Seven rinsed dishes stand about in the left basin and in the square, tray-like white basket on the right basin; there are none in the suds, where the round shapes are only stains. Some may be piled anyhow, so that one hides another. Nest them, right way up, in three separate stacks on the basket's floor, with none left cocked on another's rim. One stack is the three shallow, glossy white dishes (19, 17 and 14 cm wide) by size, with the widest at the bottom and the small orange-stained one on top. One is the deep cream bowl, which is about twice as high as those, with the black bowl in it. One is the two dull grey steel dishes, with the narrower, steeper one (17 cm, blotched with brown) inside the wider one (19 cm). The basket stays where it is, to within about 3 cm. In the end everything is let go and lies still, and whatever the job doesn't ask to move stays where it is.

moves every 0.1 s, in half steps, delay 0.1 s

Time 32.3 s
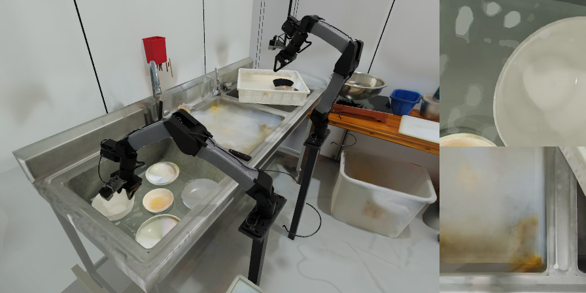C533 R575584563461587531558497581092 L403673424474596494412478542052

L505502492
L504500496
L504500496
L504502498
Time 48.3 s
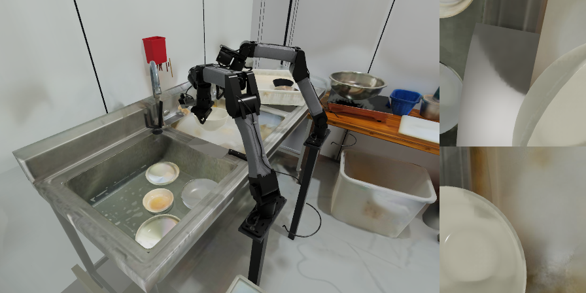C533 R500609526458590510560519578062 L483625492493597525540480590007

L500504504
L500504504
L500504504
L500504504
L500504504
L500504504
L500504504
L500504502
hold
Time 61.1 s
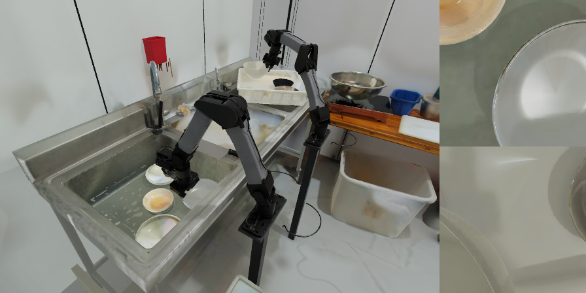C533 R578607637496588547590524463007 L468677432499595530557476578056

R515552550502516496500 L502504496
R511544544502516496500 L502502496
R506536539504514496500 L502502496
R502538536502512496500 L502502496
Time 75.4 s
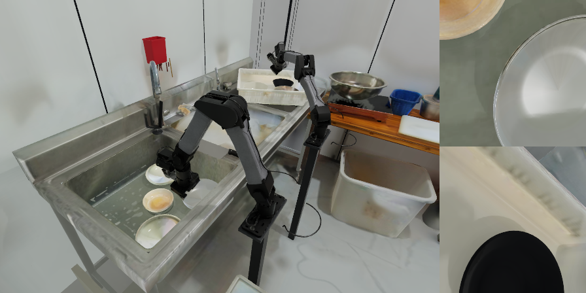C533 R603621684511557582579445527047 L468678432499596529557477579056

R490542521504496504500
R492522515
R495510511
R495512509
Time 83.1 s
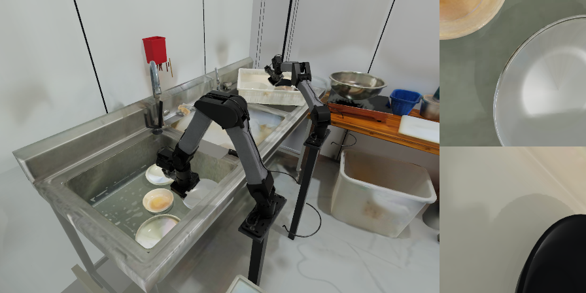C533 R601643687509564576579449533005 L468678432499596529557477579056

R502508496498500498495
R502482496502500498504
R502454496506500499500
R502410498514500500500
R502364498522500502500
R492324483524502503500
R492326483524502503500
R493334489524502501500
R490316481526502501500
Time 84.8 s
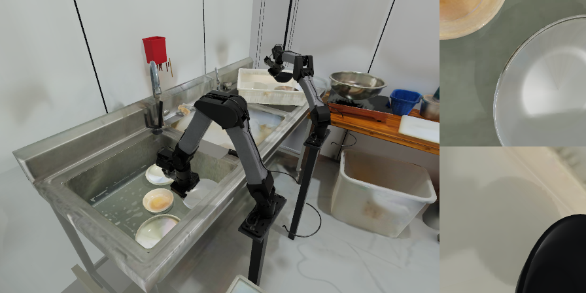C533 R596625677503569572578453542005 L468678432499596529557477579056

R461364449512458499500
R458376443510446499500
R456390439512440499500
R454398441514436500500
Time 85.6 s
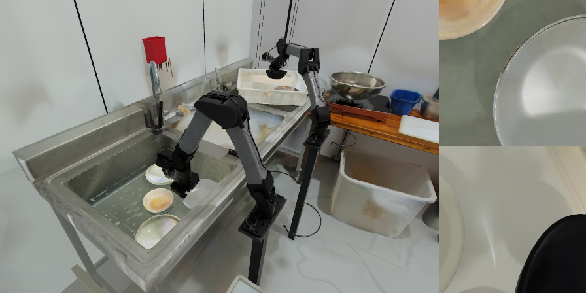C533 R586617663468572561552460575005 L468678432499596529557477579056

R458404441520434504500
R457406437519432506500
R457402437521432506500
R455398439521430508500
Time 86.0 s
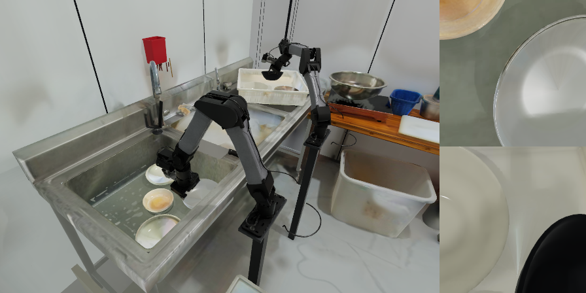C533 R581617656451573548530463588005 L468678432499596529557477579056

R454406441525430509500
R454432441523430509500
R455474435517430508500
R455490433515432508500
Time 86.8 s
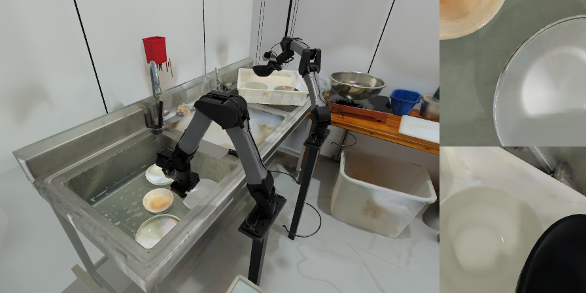C533 R573609643428565524483450585005 L468678432499596529557477579056

R446504424511442509500
R450526428497454506500
R453532436489466505500
R460536447485474504500
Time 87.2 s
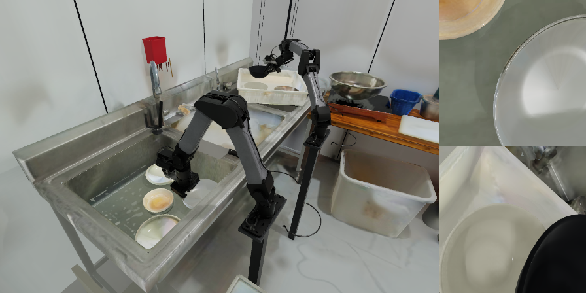C533 R570614636425565511467448579005 L468678432499596529557477579056

R471530456485482504500
R478528463485486504500
R480526466485488504500
R480522466485488504500
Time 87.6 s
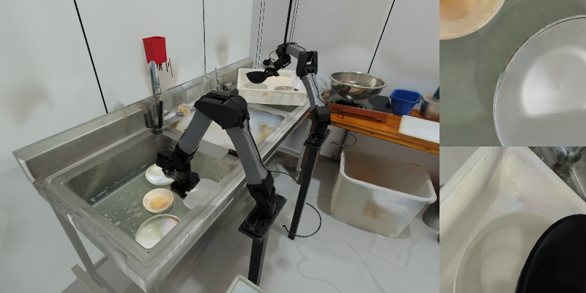C533 R568619635426567506464452580005 L468678432499596529557477579056

R480518466487488505500
R480514466489488505500
R479512468491488505500
R479512468491488505500
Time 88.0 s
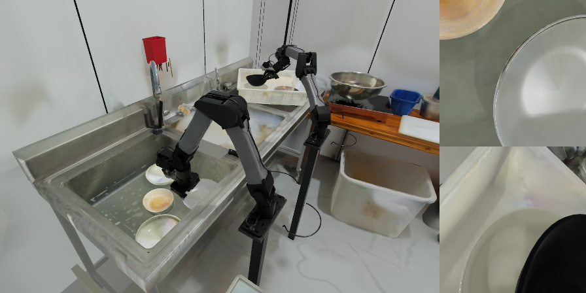C533 R568623635426568504463455582005 L468678432499596529557477579056

R479514468491488505500
R479512470493488505500
R479506470493488505500
R479500473495490506500
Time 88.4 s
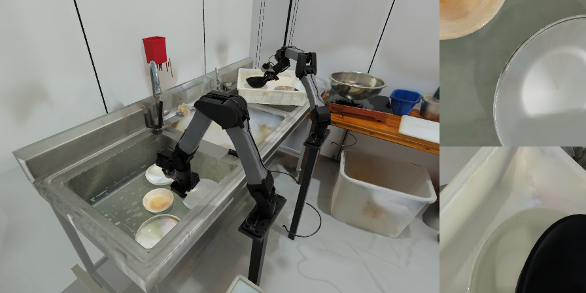C533 R569625634427568502463458583005 L468678432499596529557477579056

R479496473497490506500
R479494473497490506500
R479492475497490506500
R478486477499490508500
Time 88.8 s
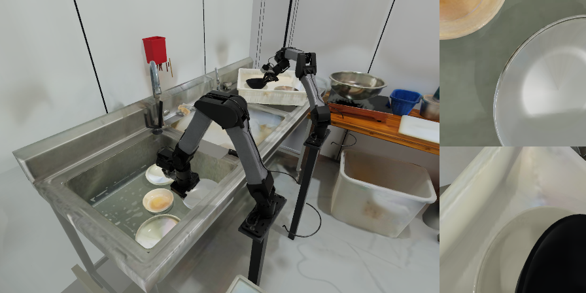C533 R569627633427569501462459583005 L468678432499596529557477579056

R480486478501490508500
R480486478501490508500
R480486478499490508500
R480480480501490508500
R480480480501490508500
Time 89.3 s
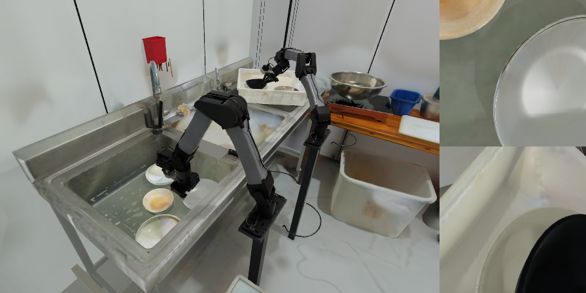C533 R569627633427569500462460583005 L468678432499596529557477579056

R480480480501490508500
R480480480503490508500
R472490479505494509500 L500516500
R464498478509498509500 L498534500
R462500478513504509500 L500558500
R465472488523508511500 L498568500
R470456499527508509500 L496558500
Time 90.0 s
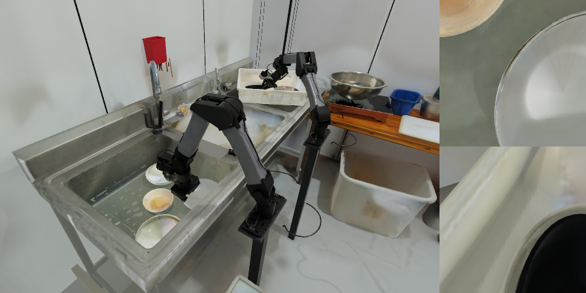C533 R567636630427568502465461585005 L469685432501596528556476579056

R474466499521502508500 L494546501
R478472498515500506500 L492538503
R479476494513496506500 L492536503
R481480492511496505500 L496532500
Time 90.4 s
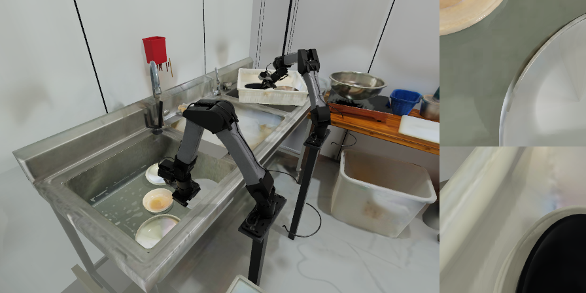C533 R566636631426567507469456584005 L469691432500596529557476579056

R483480490510494503500 L498522500
R487484491508494503500 L498518500
R491488493508494503500 L498518500
R492492495508494503500 L500522498
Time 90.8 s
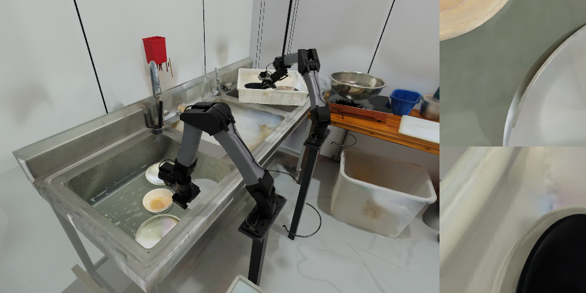C533 R565636632426567508469455584005 L468694432499596529557476579056

R496496498508494503500 L502522498
R496498500508494503500 L500520498
R494498499508494503500 L500514498
R492498497508494503500 L498510498
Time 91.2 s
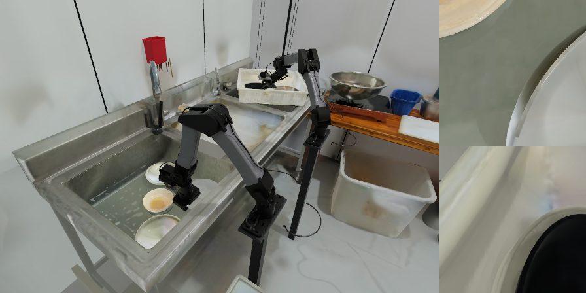C533 R565636632426567508469455584005 L468696432500596529557476579056

R492498497508494503500 L498506498
R492498497508494503500 L500506498
R492498497508494503500 L500506498
R491498495508492503500 L500506498
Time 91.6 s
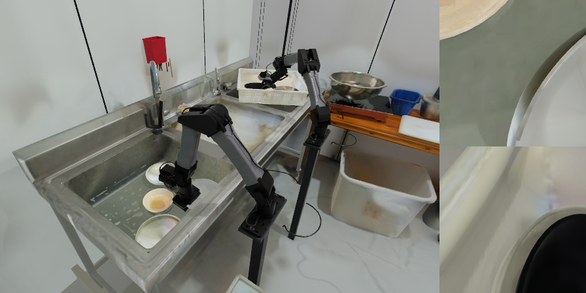C533 R565636632426566509469455584005 L468696432499596529557476579056

R492498495506494503500 L500506498
R493498493504494502500 L502506498
R493498493504494502500 L502506498
R493498493504494502500 L502504498
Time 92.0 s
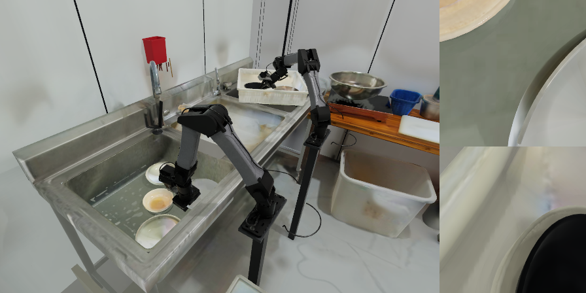C533 R565636632426566509469454583005 L468697432499596529557476579056

R493498493504494502500 L502502496
R493498493504494502500 L502502496
R493498493504494502500 L504502496
R493498493504494502514 L504502496500500498494
R495498493502496502513 L502502498500500498494
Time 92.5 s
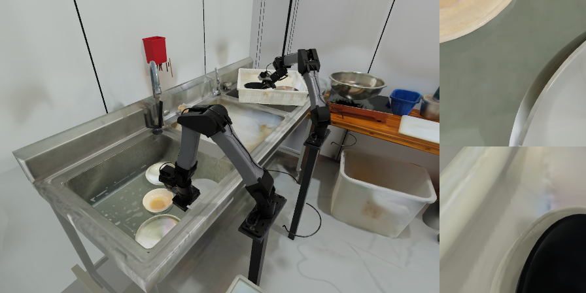C533 R565636633425566509468452582009 L468697432499596529557476579053

R497500492500498500508 L502502498500500498489
R502506486494500497500 L504502498500500498489
R502506486492500497500 L504500500500500498489
R504506486492500497500 L502500500500500498489
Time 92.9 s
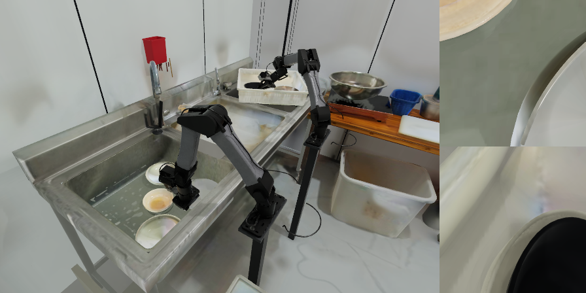C533 R565636634424564510468449580017 L468697432499596529557476579038

R504506486492502497500 L502500500500500498489
R504506486492502497500 L502500500500500498489
R504506486492502497500 L502500500500500498489
R504504486492502497500 L502500500500500498489
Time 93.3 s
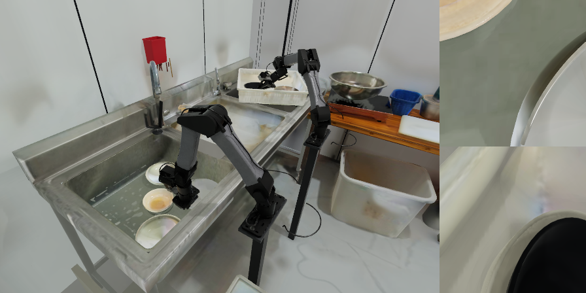C533 R565636634424564510467449580017 L468697432499596529557476579021

R504506486492502497500 L502500500500500498489
R504504486492502497500 L502500500500500500491
R506506487492502497500 L500500500500500500494
R504506486492502497500 L500500500500500500495
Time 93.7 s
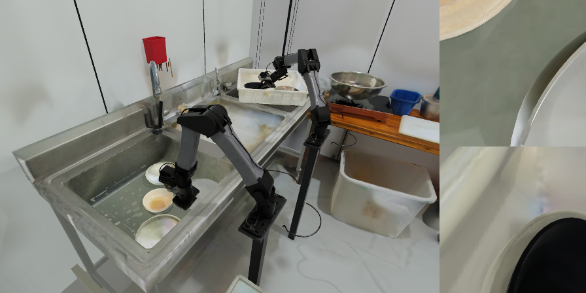C533 R565636634424564510467449580017 L468697432499596529557476579004

R504506486492502497500
R504506486492502497500
R504506486492502497500
R516480486492502497512 L492474499500500500504
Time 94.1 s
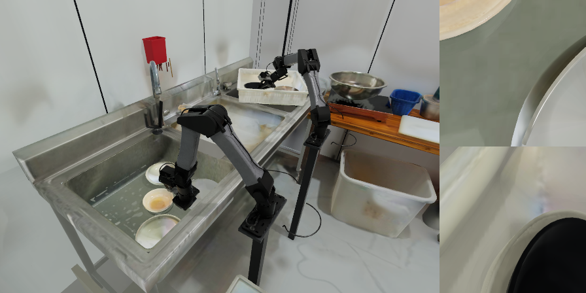C533 R565636634424564510467449580017 L468697432499596529557476579004

R526456485492502497512 L482448496
R539418472492502497507 L469408492
R549386459490502497500 L453366493
R537382436492502497500 L447348502505502507500
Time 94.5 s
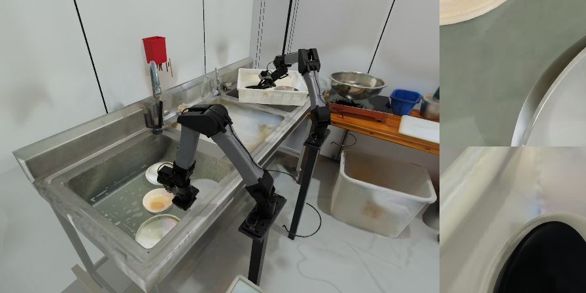C533 R567632632424565509467450580029 L467691429502596527554476581004

R519386416 L459352506505504509500
R498406395 L486372502502506502500
R496442411492502499500 L506408501500506496500
R485466418488506497500 L506406501500506496500
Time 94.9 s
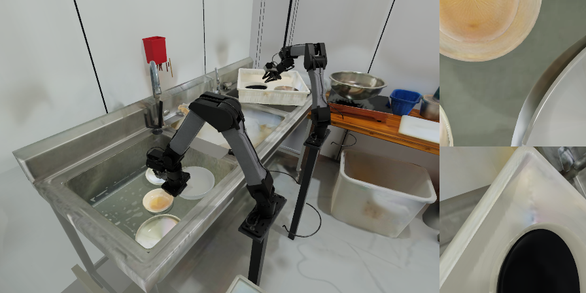C533 R570617622424564511467448578029 L460674430498596528555477580004

R481478421484510496500 L500394502
R479476417487514494500 L493374505504504502500
R483466440492514497500 L491386507505504507500
R485462452492522497532 L497386508506504505500
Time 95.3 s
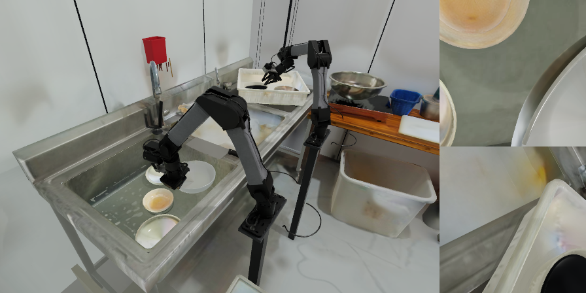C533 R566617609425566507467454582029 L459663430500596528555477580004

R488468460491530495532 L509388509
R489478455485536492516 L511378511
R492478465487530494500 L509390511506504505500
R493474471486532496500 L519392526506504505500
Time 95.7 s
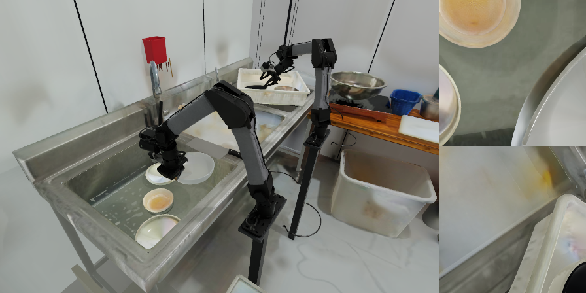C533 R563615602428568511475459588061 L459652430500596528555477580004

R495478471484536496500 L534396540504504504500
R492482461483538494500 L541390551
R493478469486532496500 L533402546506502505500
R497476475488534497500 L537410550506498505500
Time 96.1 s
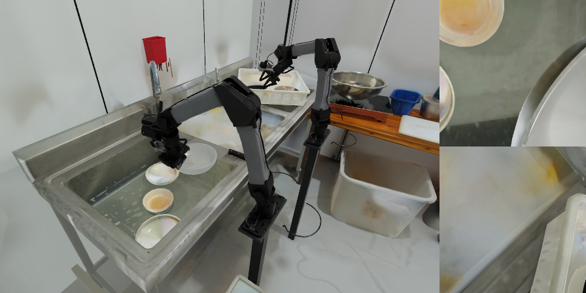C533 R561615596431571514485466593061 L463642435501596527558477578004

R499478476486536498500 L544422557504496504500
R496482467484538498500 L553422568504496504500
R497478473488532499500 L544426561506496505500
R496476477488534499500 L540428561507494507500
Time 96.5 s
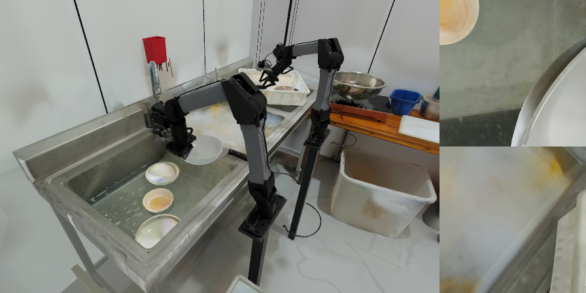C533 R559614591434573517496474596061 L470637444503597526558477578004

R498478478488536501500 L539434563507494509500
R497482470486538500500 L546438572507494509500
R499482476488534501500 L541438565509496509500
R498478480490534501500 L539440565509494509500
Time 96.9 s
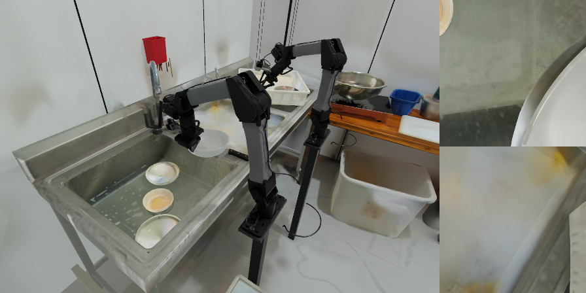C533 R558614586437575520508481598061 L477636453504597525558477578004

R498478482488538503500 L537440566509492509500
R497480473486540502500 L542442577509492511500
R498478480490534503500 L537444566511494509500
R500478480491536505500 L537452566509494507500
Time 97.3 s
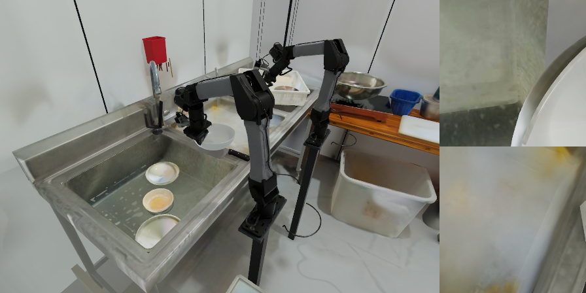C533 R556613582439576522520488597061 L485633463503597525559478578004

R500480480489538505500 L534456570509492507500
R497480473489540505500 L539458581509492509500
R498476484493534505500 L536466570507494507500
R500478484493536507500 L536472570506494505500
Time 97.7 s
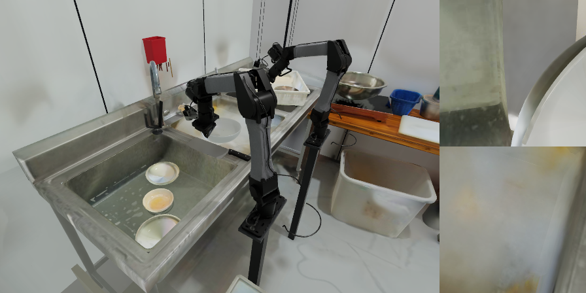C533 R554613577442578524532495595061 L492631472502597525558478578004

R500478482491538507500 L534470574508492505500
R495478475489540509500 L537466583508492505500
R496476483493536507500 L536466570508496505500
R500478484493538509500 L539468569508496505500
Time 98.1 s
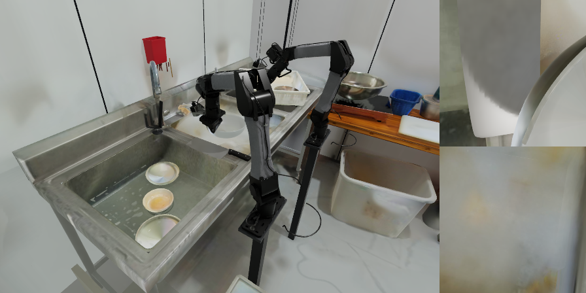C533 R552613572443578526544502590061 L498630482502597525558478579004

R500480482493540509500 L541468569508494505500
R497478473493542511500 L545468580506494505500
R498476484495536511500 L539470569508494505500
R496474483494538513500 L541470567508494505500
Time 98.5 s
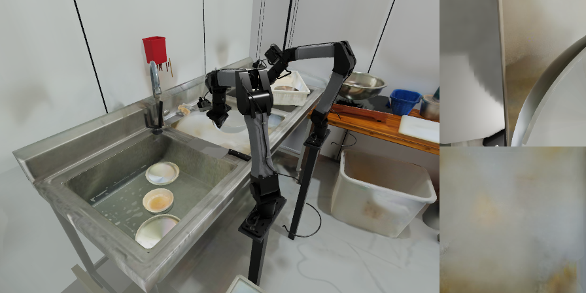C533 R551613566445579527554509584061 L505630493502597525558479578004

R494476479494542513500 L543472567506494505500
R491476469494544515500 L545470580508494505500
R496474483497536512500 L535470562508496505500
R494474477496540514500 L538474555508496503500
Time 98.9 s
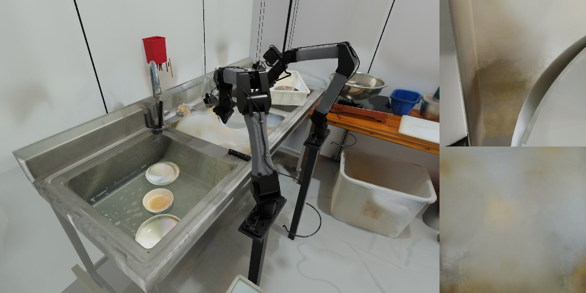C533 R548613559445579529563516576061 L511630503501597525558479579004

R490476465496544516500 L534476552506494505500
R487476456498540516500 L530476554508494505500
R492476465500534514500 L525484543508496505500
R496476483505530511500 L521486527506498505500
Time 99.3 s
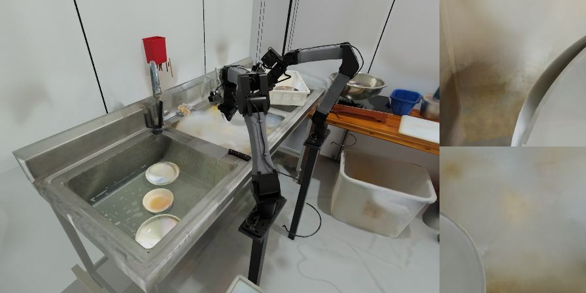C533 R545613550446579531570521568061 L516631509501597525557479579004

R497478488507524509500 L510486519508496505500
R497478488507520509500 L506482521509496505500
R501480494507518507500 L508480523509498505500
R502478502507518507500 L508480523509498505500
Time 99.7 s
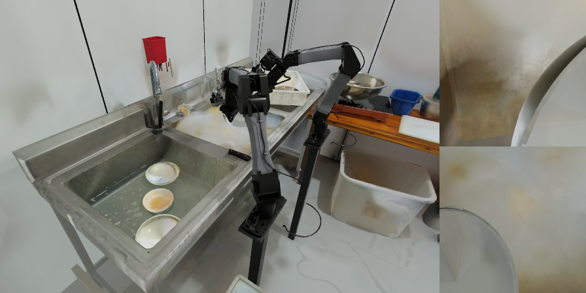C533 R544614545447578533573522565061 L516633509501597523556480580004

R503482506507516507500 L508480523511498505500
R503486506507514507500 L508476523511500505500
R503492506508512505500 L506474523511500505500
R502492504507512507500 L506474523511500505500
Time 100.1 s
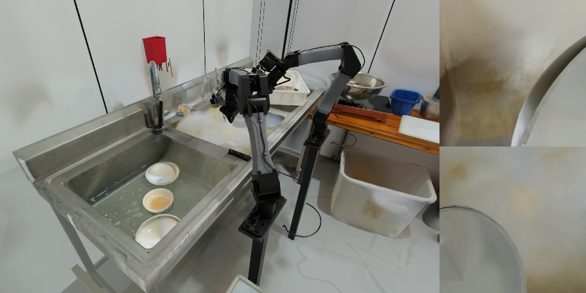C533 R544615543448578534574522564061 L517633509502597522556481581004

R499488506507512507500 L506472523511500505500
R499484508507512507500 L506472523511500505500
R501480512509512507500 L506472523511500505500
R502480514509512507500 L506472523511500505500
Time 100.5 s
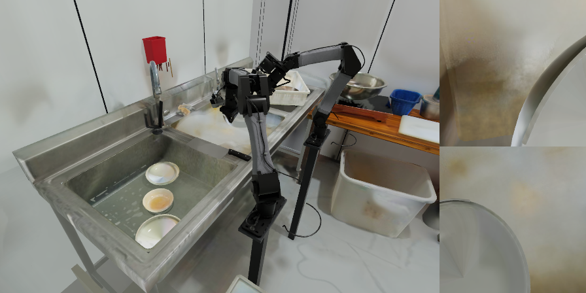C533 R543616542448578534574522564061 L517634509502597522556481581004

R502480514507512507500 L506472523511500505500
R502480514507512507500 L506476521511500505500
R502480514507512507500 L504482517509500505500
R502480514507510507500 L499486510508498503500
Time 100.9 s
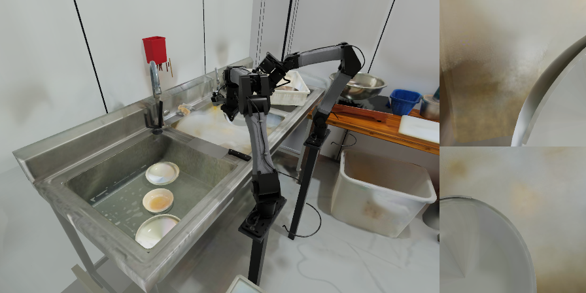C533 R543616542448578534574522564061 L518632511500597525557480580004

R502480514508510505500 L497486510508498503500
R502480514508510505500 L495488508508498503500
R502480514508510505500 L495488508506498503500
R502480514508510505500 L495488508506500503500
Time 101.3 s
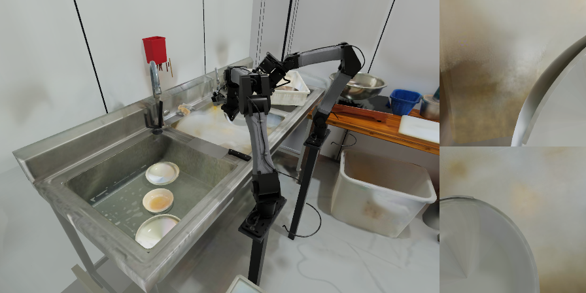C533 R543616542448578534574522564061 L518632511500597525556479580004

R502480514508510505500 L497488506506500503500
R502480514508510505500 L497488506506500503500
R503480512508510505500 L497488506506500501500
R501482508505508507500 L497488506506500501500
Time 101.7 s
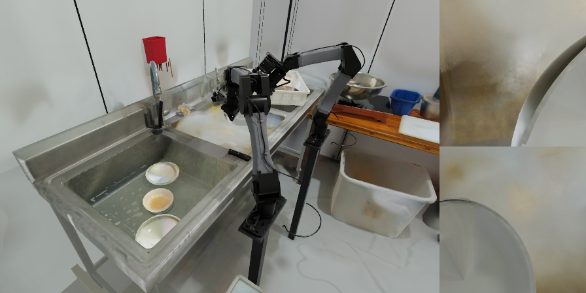C533 R544616543449577537576520562061 L518632511500597525556480580004

R500482504503504506500 L497488506506500501500
R500484504501502506500 L497488506506500501500
R500486502 L497488506506500501500
R500488502 L497488506
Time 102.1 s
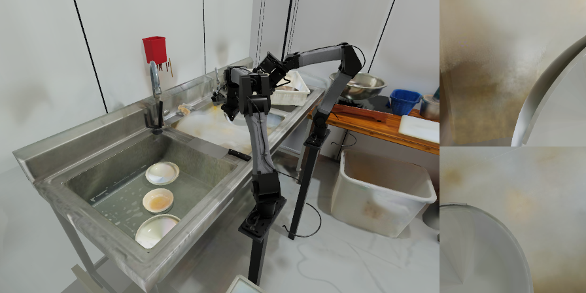C533 R544615544449577538576521561061 L518632511500597525556479580004

R500488502 L497488506
R498488502 L498490502
R498488502 L498490502
R500488502 L498490502
R500488502 L498490502
R500488502 L498490502
R500488502 L498490502
R500488502 L498490502
R498490502 L498490502
